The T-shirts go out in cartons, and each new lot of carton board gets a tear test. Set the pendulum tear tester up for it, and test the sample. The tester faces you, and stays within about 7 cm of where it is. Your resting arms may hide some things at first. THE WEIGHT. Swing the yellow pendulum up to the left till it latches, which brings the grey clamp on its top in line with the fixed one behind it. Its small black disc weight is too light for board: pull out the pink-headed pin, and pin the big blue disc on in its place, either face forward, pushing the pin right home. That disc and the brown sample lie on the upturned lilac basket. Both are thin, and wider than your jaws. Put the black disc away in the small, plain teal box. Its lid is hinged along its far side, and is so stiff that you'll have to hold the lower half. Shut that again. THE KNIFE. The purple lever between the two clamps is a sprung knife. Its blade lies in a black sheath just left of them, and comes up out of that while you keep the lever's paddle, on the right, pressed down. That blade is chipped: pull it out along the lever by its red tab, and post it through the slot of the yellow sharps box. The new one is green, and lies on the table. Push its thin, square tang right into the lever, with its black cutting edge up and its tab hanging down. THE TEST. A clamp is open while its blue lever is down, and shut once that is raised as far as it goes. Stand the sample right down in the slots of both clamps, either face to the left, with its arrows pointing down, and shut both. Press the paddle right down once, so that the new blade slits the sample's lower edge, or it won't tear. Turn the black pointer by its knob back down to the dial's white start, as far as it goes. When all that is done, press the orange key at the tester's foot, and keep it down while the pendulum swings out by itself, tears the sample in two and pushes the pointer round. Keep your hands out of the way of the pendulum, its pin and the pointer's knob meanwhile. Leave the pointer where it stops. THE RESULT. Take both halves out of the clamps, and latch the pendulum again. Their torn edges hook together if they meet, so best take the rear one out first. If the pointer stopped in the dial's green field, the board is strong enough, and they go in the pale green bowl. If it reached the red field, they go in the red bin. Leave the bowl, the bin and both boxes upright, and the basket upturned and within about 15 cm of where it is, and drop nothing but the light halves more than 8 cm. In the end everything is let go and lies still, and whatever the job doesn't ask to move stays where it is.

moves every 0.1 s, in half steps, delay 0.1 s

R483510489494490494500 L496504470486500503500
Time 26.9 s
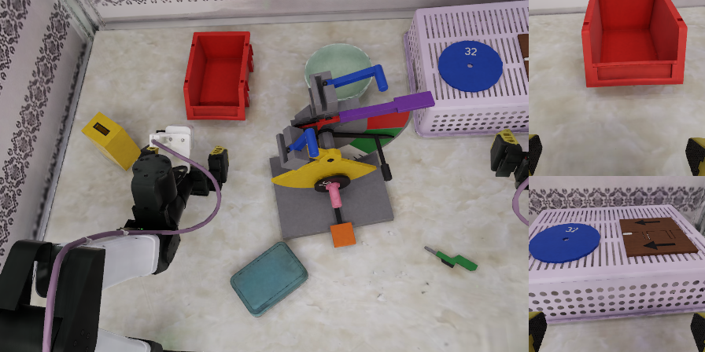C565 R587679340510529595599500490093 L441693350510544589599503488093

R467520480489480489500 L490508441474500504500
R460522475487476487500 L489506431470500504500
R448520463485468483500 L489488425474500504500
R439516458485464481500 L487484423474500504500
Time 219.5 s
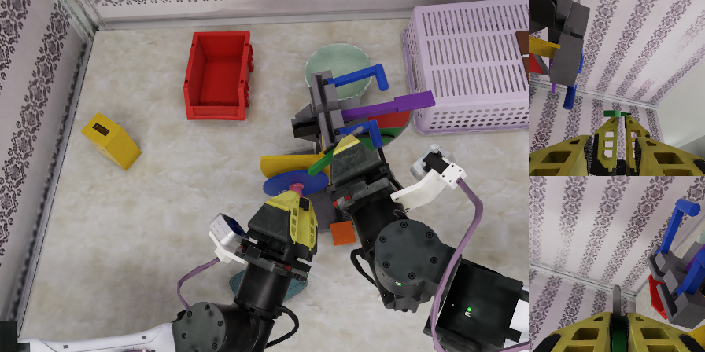C565 R509631316476506597539592504008 L493639302540478589461408496027

L508496495500500502500
L512500495500502506500
L516502493501504508500
L516502495500504506500
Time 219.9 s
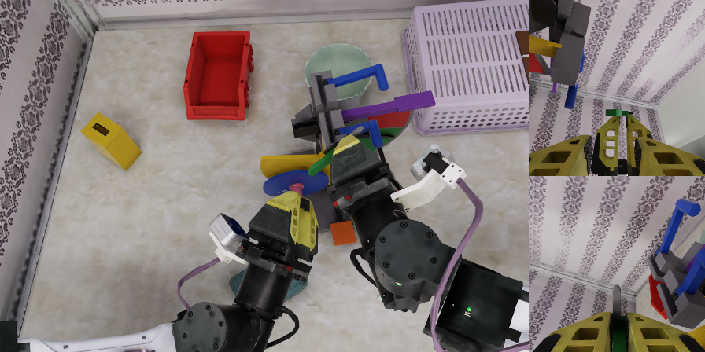C565 R509631316476506597539592504008 L493640302541479589462408496027

L514498495
L510496495
L508494495
L508492495
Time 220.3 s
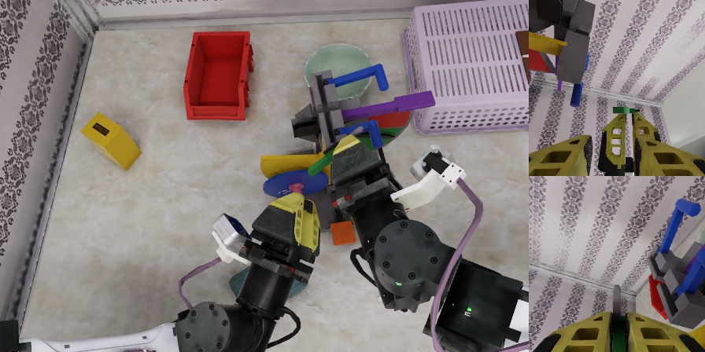C565 R509631316476506597539592504008 L494641302543480588463407497027

L508492495
L506494496
hold
hold
hold
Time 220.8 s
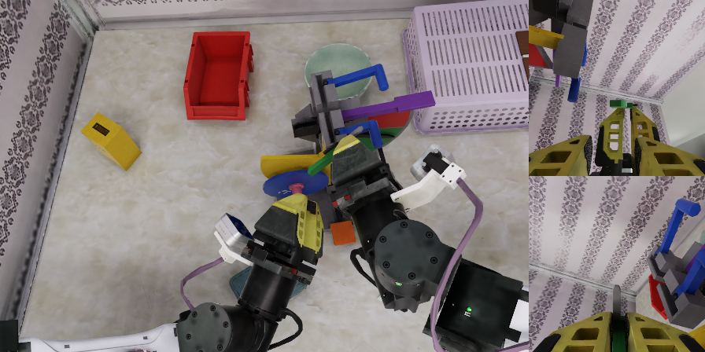C565 R509631316476506597539592504008 L495640301543480588463407497027

hold
hold
L513498509498504500500
L527498516498510500500
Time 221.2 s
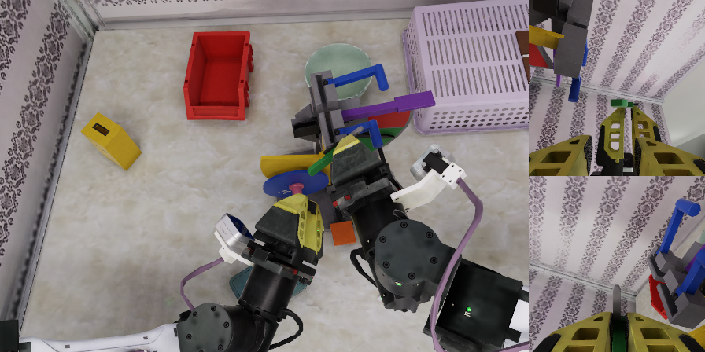C565 R509631316476506597539592504008 L496640301544480588464407496027

L526494524498508498500
L518494527498506498500
L512494525
L510492525500502494500
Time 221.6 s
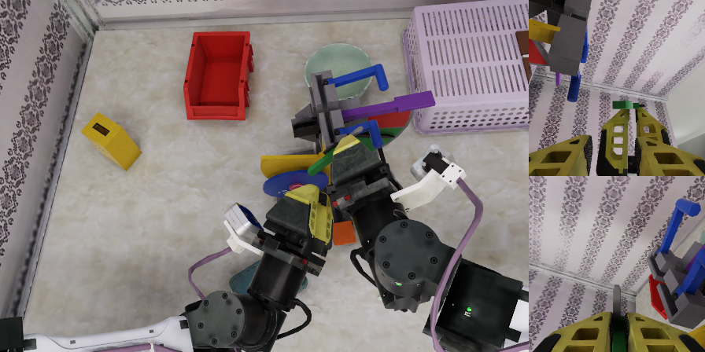C565 R509631316476506597539592504008 L499639304546481587465406497027

L510496523
L509496521498502494500
L503490518499502492500
L499486518499500492500
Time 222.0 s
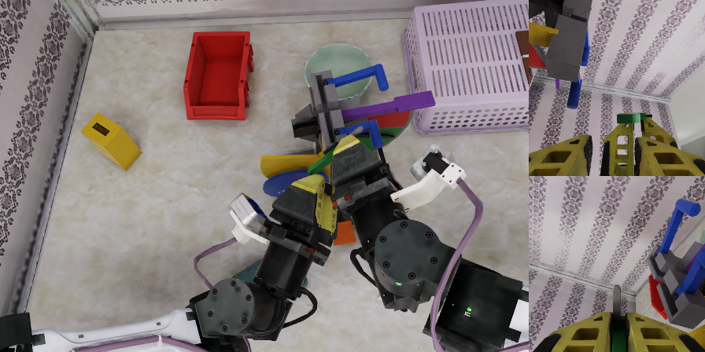C565 R509631316476506597539592504008 L501638307546481587466406497027

L497492520500498494500
L495492522500498494500
L497494516500498494500
L497494512500500494500
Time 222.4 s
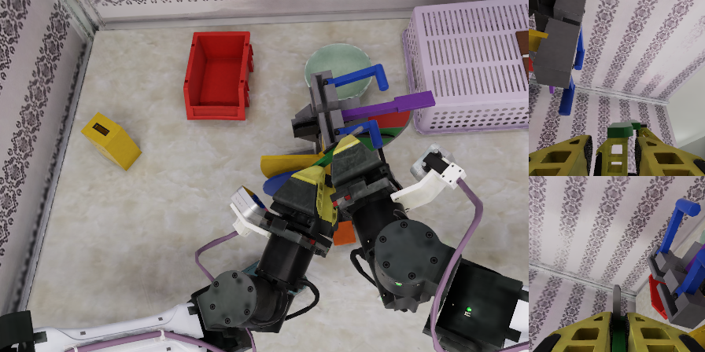C565 R509631316476506597539592504008 L501637309544480588466406496027

L498496506500500494500
L496494506499500492500
L496496506499500492500
L494494506499500492500
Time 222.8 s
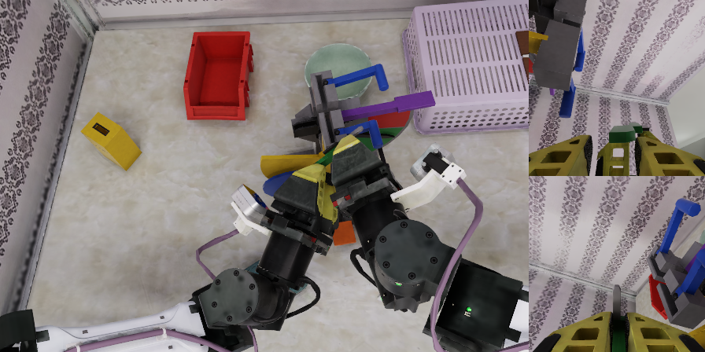C565 R509631316476506597539592504008 L501638310544481588466406496027

L494492504499500492500
L496492502500502494500
L498492500
L498492500
